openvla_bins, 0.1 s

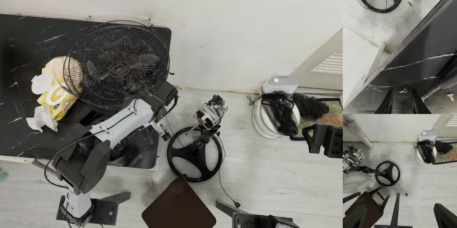R 383 48 518, 1 -18 98, 100 6 0, 92. L -83 3 842, -14 9 99, -84 52 -17, 27. Camera 820, 0 -30 -95

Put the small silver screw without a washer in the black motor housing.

128 128 128 128 128 128 255 128 128 128 128 128 128 77
